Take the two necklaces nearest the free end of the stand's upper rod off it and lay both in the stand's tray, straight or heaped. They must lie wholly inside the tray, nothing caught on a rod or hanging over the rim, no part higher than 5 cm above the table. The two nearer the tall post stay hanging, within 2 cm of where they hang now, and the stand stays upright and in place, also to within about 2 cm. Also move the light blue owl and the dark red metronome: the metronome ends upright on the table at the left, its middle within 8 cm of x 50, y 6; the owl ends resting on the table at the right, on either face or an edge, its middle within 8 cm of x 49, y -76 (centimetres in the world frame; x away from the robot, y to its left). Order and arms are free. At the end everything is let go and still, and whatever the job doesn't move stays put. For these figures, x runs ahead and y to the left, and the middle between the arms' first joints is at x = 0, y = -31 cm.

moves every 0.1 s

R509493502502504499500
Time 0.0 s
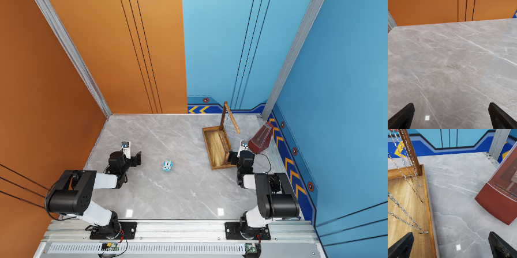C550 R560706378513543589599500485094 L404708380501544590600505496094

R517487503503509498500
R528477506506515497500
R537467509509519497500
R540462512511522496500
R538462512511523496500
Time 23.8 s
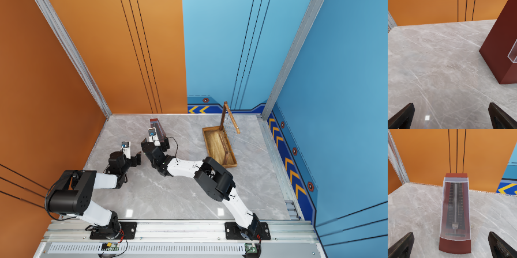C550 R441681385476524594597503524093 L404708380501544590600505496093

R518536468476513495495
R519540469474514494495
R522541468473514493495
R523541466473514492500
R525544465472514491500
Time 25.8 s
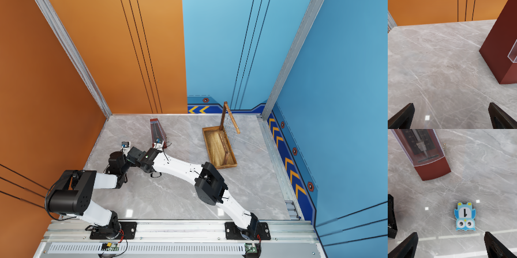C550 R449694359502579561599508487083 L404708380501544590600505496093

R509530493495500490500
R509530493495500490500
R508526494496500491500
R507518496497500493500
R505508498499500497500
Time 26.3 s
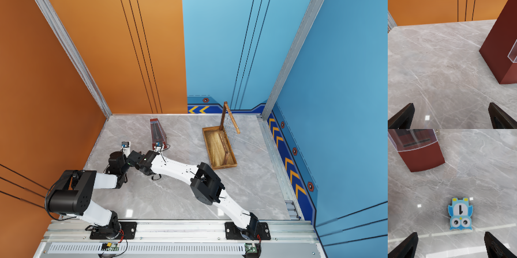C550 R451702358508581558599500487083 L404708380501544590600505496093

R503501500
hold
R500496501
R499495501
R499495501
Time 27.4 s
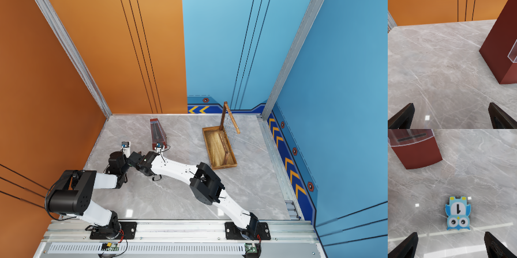C550 R451703357509582557599498487083 L404708380501544590600505496093

R500495501
R500497501
hold
hold
hold
R505512507
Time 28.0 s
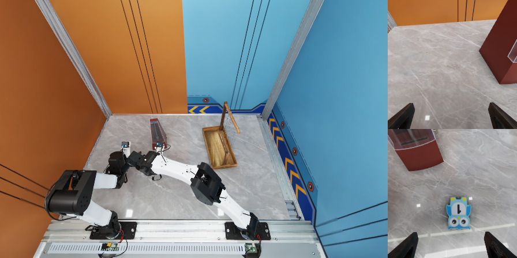C550 R451702357508581558599499487083 L404708380501544590600505496093

R510522513
R509520512
R506520514
R501517513
R501520510
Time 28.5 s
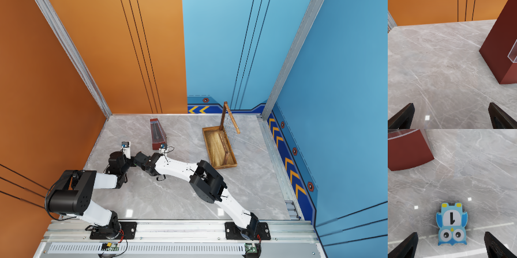C550 R455711361510581557599498485083 L404708380501544590600505496093

R501517509
R499514508
R497513507
R497513505
R498514503
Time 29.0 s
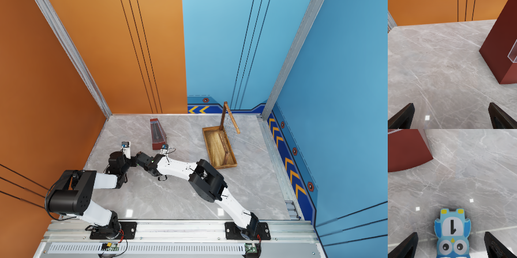C550 R455714363508580559599501485083 L404708380501544590600505496093

R500517502498498498500
R502520502498498498500
R502520502498498498500
R502520502497498497500
R501516501497498497500
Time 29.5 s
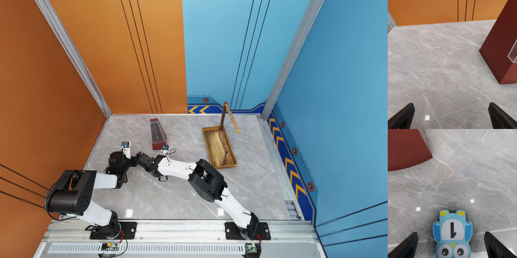C550 R455716363508580559599501486083 L404708380501544590600505496093

R500515501497498498500
R500514501497498498500
R500515501497498498500
R501515500497498497500
R501514500498499498500
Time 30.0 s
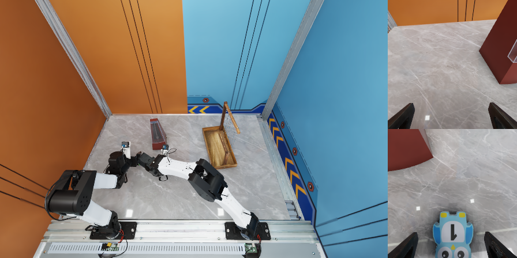C550 R455717364508581559599500487083 L404708380501544590600505496093

R500513499
R500508499
R500504499
hold
hold
hold
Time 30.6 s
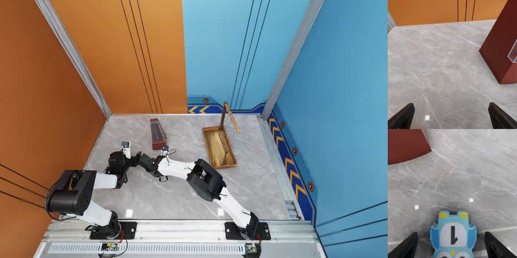C550 R455719364508581558599499487083 L404708380501544590600505496093

R501500500500500499460
R501500500500500499460
R501500500500500499460
R501500500500500499460
R501500500500500499460
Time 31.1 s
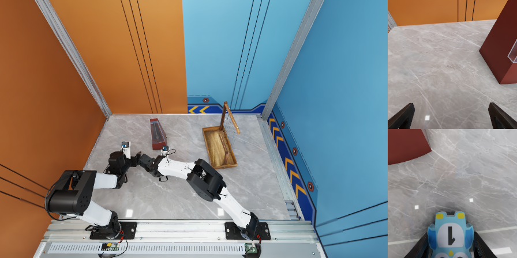C550 R455719364508581558599499487053 L404708380501544590600505496093

R501500500500500499460
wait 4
R502486501
R504473501
R514455500
R523439499
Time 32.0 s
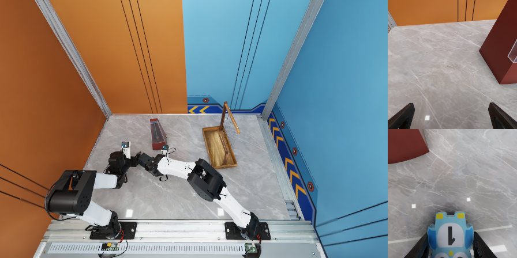C550 R457717363511582556599496488053 L404708380501544590600505496093

R534436496502500503490
R539439494502500504490
R541452491502500504490
R528470493
R528475491
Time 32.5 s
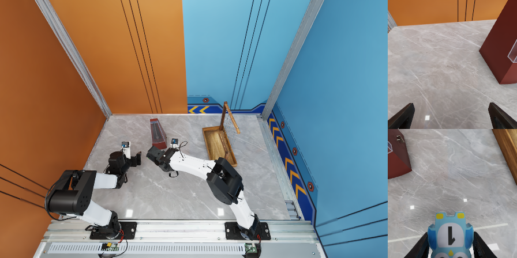C550 R472701361511581557599496487053 L404708380501544590600505496093

R529474491501499503490
R536469490501500504490
R525468494502500506490
R526468494503500506490
R529472491502499504490
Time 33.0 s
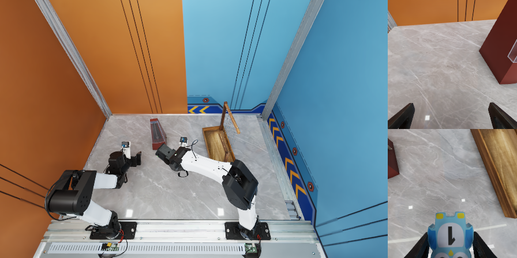C550 R484694358512581557599495486053 L404708380501544590600505496093

R537473488501499503490
R527475492501499504490
R528474492502499504490
R531475490501499504490
R538475487501499503490
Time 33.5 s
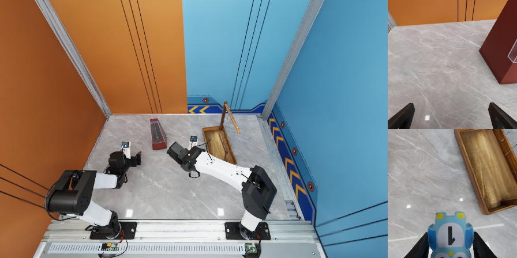C550 R497687355512581558599496486053 L404708380501544590600505496093

R529476490501499504490
R529477490501499504490
R532480489500498503490
R539480488
R530481490
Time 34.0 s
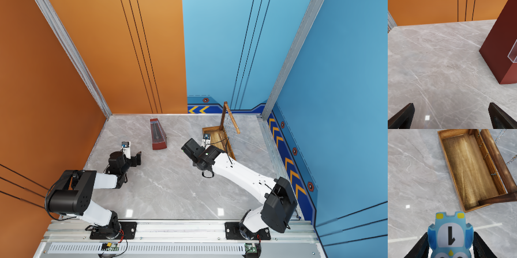C550 R510680353512581558599497485053 L404708380501544590600505496093

R529482491501498503490
R532485492
R539485491
R530485493501498502490
R528487494502497502490
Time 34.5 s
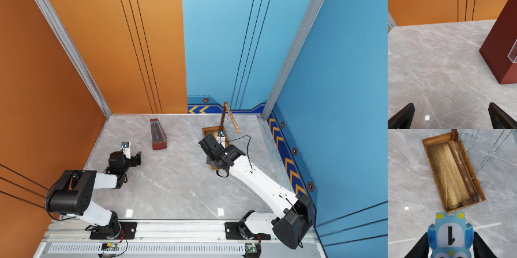C550 R524674351512580558599497483053 L404708380501544590600505496093

R530491496501496502490
R539492498501497502490
R528490499502497503490
R524492503503495503490
R524496507502493503490
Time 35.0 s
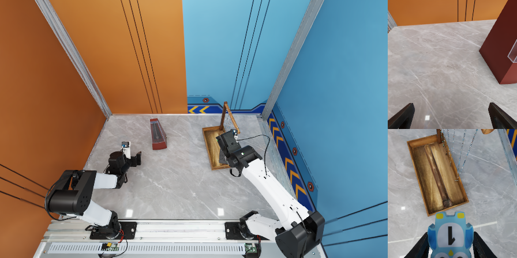C550 R539673351514582556598495482053 L404708380501544590600505496093

R533498511502495504490
R520494510504494504490
R515496514506492504490
R515499519506491504490
R525503525506493504490
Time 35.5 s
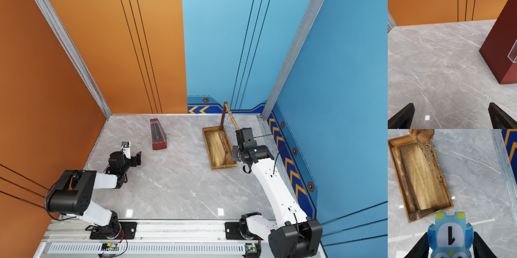C550 R553675355514583553598496481053 L404708380501544590600505496093

R516500522507494504490
R510504526507492503490
R509506530507492503490
R516510535507493503490
R512505529507495503490
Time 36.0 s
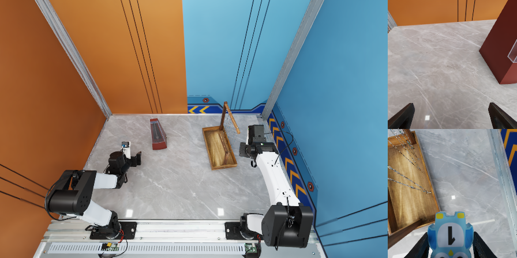C550 R564682363512585552598496483053 L404708380501544590600505496093

R509505530508494503490
R508506534509494502490
R512511539509495502490
R509506532508496502490
R509503534509496502490
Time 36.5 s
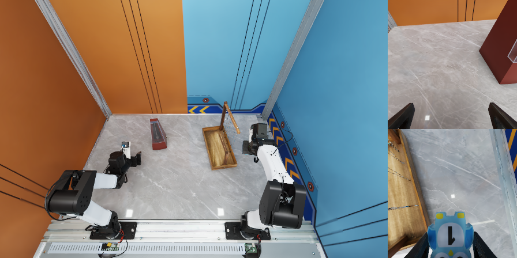C550 R570691372510586550599497485053 L404708380501544590600505496093

R509502537510496502490
R513505544510496502490
R510498537511497501490
R510496538512496501490
R511495541512496501490
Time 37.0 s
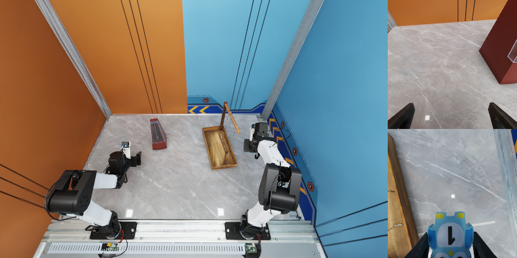C550 R575699381509586550599497486053 L404708380501544590600505496093

R515501546511496501490
R512499537510497501490
R511500536510497501490
R511499538510496501490
R516503545510497501490
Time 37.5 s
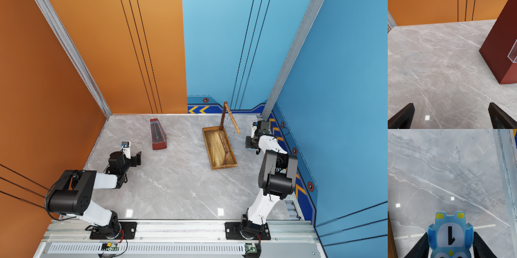C550 R582708392509586550599498487053 L404708380501544590600505496093

R512500536510497501490
R509501529509497501490
R506500525509497501490
R507500527510497501490
R507501524509497501490
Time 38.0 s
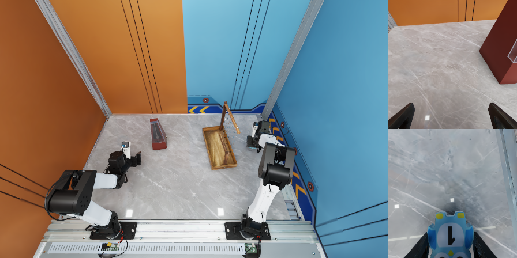C550 R586716398508586550599498488053 L404708380501544590600505496093

R505498520509497501490
R503494519510497501490
R502492518510498501490
R501492517509498501490
R501495514508498501490
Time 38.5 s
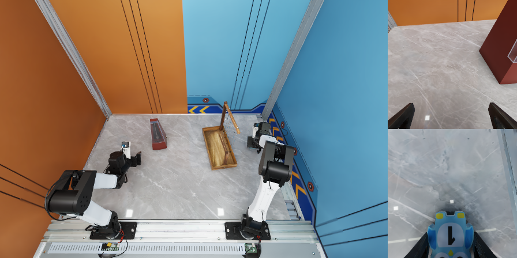C550 R588719401508585552599498488053 L404708380501544590600505496093

R501497512507498501490
R501500511506498501490
R500499509505498502490
R499499506504498502490
R498499504503498502490
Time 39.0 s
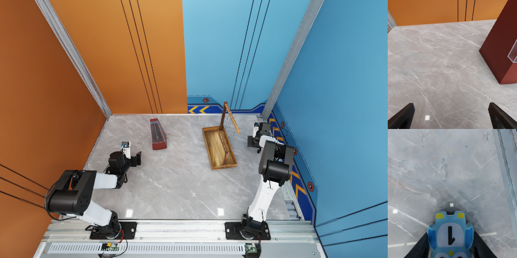C550 R589719403508583555599498488053 L404708380501544590600505496093

R498499504503498502490
R498499504503498502490
R497499504503498502490
R497499503502499502490
R497499502
